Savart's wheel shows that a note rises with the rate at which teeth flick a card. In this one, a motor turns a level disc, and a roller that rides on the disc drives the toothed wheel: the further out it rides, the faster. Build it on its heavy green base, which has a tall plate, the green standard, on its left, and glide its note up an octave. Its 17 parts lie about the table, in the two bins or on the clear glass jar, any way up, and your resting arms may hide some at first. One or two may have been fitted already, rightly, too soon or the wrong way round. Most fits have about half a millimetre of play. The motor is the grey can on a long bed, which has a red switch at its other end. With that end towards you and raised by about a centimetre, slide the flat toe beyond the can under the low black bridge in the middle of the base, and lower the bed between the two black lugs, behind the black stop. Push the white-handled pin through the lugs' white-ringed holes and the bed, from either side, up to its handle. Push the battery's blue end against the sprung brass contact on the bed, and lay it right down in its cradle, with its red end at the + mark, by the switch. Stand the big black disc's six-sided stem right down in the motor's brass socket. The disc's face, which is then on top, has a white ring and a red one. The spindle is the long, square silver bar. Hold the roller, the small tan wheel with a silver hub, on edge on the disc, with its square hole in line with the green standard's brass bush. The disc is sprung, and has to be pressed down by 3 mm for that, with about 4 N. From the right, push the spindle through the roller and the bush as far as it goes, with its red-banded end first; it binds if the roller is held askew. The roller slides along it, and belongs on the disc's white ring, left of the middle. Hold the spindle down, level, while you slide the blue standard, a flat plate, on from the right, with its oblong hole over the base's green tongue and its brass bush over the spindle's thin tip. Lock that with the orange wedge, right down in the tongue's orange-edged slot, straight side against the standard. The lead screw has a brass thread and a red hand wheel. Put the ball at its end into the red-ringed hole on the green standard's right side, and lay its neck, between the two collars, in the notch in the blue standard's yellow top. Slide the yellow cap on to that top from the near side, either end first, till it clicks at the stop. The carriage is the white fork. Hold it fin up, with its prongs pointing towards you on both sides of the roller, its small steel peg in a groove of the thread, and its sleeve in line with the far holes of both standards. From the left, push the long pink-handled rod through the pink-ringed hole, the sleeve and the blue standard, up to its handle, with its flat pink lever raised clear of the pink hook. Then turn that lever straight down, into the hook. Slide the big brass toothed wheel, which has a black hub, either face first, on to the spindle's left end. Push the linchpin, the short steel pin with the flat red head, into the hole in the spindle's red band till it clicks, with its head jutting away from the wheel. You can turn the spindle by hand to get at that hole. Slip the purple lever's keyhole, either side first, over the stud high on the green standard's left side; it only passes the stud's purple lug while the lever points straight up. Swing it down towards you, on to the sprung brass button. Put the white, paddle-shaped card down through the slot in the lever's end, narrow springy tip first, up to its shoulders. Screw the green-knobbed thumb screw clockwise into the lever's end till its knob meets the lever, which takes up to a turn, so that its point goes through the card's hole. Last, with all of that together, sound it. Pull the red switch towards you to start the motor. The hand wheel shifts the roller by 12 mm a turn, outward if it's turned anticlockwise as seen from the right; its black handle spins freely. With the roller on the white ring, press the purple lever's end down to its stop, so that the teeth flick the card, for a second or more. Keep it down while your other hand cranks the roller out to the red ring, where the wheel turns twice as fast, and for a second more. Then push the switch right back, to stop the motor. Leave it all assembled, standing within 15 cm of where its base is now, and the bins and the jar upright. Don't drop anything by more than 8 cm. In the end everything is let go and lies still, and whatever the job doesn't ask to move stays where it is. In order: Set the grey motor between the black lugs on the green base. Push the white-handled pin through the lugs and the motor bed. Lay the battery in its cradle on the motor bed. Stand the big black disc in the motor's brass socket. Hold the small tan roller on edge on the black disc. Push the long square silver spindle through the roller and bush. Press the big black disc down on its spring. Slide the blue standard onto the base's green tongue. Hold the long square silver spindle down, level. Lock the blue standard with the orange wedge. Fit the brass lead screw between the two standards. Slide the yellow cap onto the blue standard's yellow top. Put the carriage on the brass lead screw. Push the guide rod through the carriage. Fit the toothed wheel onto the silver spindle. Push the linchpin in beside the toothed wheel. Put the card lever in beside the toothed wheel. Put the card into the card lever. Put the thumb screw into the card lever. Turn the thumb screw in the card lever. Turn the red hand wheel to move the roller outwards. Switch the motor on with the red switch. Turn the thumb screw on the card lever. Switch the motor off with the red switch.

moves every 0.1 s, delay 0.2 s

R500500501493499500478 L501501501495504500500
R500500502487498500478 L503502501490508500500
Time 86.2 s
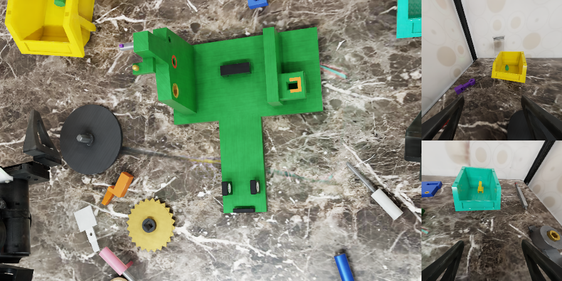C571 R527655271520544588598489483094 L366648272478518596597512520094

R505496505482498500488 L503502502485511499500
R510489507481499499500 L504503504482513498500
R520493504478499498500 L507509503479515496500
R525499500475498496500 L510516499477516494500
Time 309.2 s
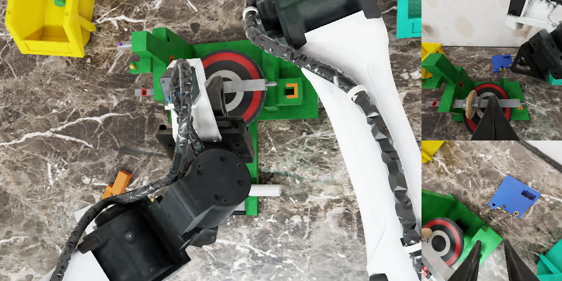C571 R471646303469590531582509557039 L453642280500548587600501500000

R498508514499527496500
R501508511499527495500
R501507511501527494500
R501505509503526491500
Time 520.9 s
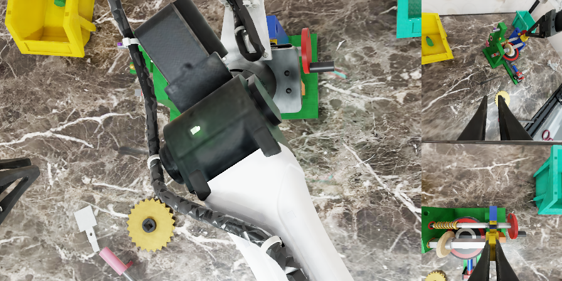C571 R468636284503589546600498498010 L398626254551572548583474451018

R503503486
R503503489
R503503491497501499491
R503503493497501499491
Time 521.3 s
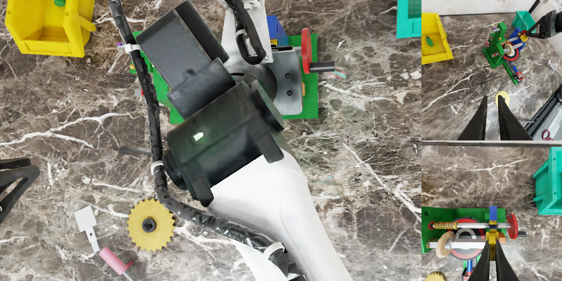C571 R469636284503588548600498498010 L398626254551572548583474451018

R503503495497501499491
R503503495497501499491
R502503494497501499491
R501503494497501499491
R501503494497501499491
R502503494497501499491
R502503494497501500491
R502503494497501500491
R502503494497501499491
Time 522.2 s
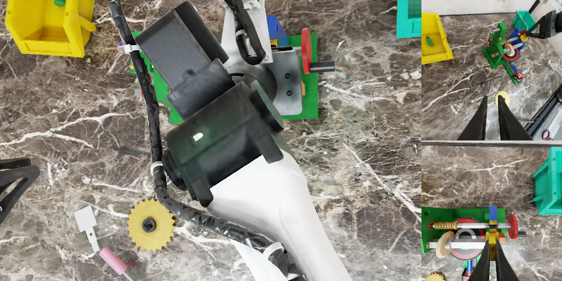C571 R469636284503588548600498498010 L398626254551572548583474451018

R502503494497500499491
R502503495
R502503496
R502503496
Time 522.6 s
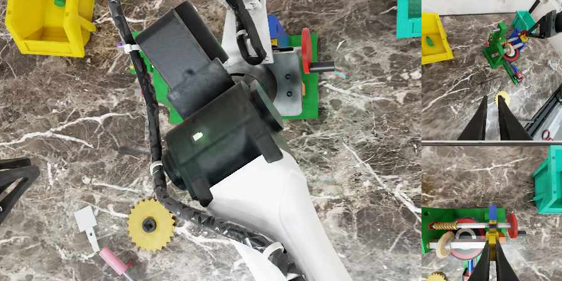C571 R469636284503588547600498497010 L398626254551572548583474451018

R501502497
R498497503
R497495505503500502491
R497495505503500502491
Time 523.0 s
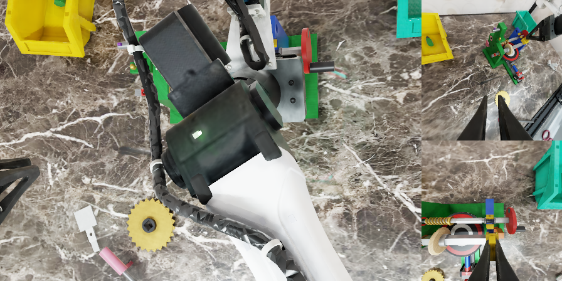C571 R470638281505590543600496497010 L398626254551572548583474451018

R497495505503500502491
R498496504503500501491
R498496504
R498496504
R498496505
R498496506
R497496507
R497496507
R496496508
R495496509
R495496509
R495496508
R495496507
R495496507
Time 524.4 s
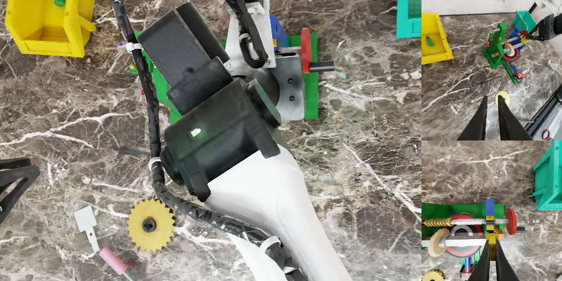C571 R470638282505590543600496497010 L398626254551572548583474451018

R496496507
R496496505
R497496503
R496496503
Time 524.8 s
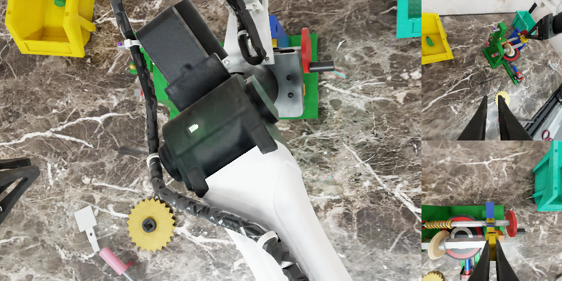C571 R469638283506590543600495497010 L398626254551572548583474451018

R497496503
R497496502
R498496502
R498496502
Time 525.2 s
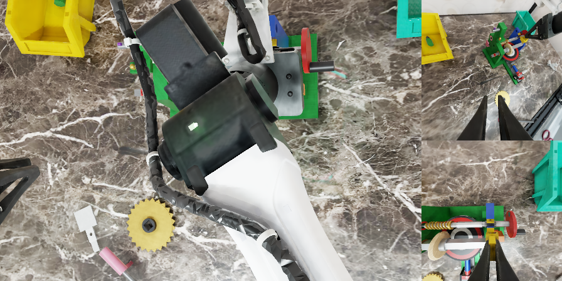C571 R469638283506590543600495496010 L398626254551572548583474451018

R498496502
R498496502
R498496502
R498496502
R498497502
R498496502
R498497502
R498497502
R499497502
R499497502
R499497502
R499497502
R498497502
R498498501
R498498501
R498498501
R497499501
R497499501
R496499501
R496499501
R496499501
R495499501
R495499501
R495499501
R496499501
R496499501
R496499501
R496500501
R496500501
R496499501
R496500501
R496500501
R497500501
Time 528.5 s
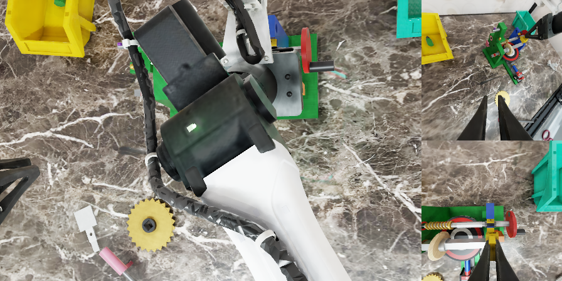C571 R469638283507590544600494496009 L398626254551572548583474451018

R497500501
R497500501
R497500501
R497500501
R497500501
R497500501
R497500501
R497500501
R497500501
R497500501500497502491
R497500501500494501491
R497500501500492501491
R497500502500490501491
R498500502500489502491
R498500502500488503491
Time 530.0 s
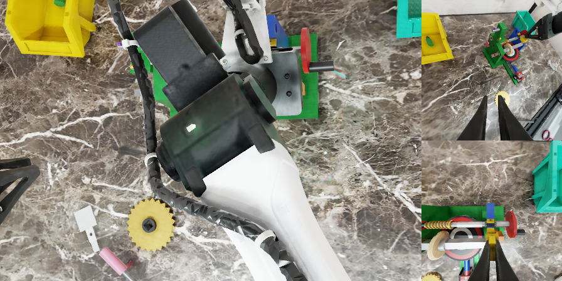C571 R469638283506590544600493499009 L398626254551572548583474451018

R499500502500488503491
R499501502500488503491
R498500501500490503491
R498501499500493503491
